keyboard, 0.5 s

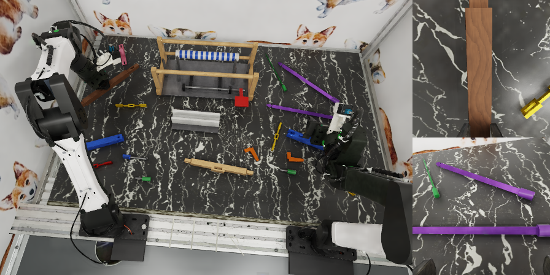R 391 720 371, 13 45 88, 99 4 -16, 91. L -359 737 527, 16 97 15, 73 -2 -69, 17. Camera 801, 1 92 40, 100 -1 0

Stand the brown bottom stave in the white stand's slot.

L> d8 r11 s56 k8 e3 j2 x17
